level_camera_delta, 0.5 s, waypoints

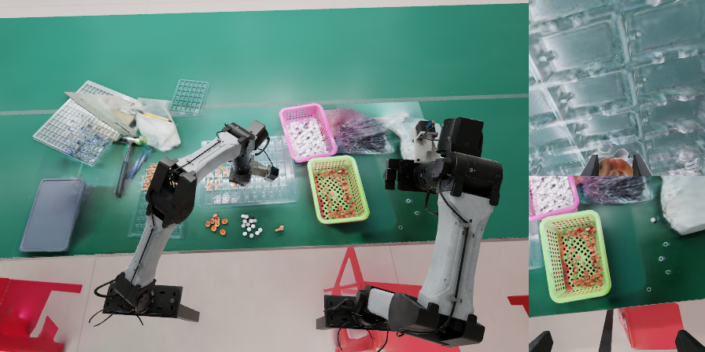R 333 655 341, 2 89 45, 100 1 -7, 95. L -73 946 479, -2 100 -2, -15 -2 -99, 27. Camera 976, 0 89 46, 100 0 0

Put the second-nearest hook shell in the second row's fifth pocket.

R500500500 L500502500500501500512
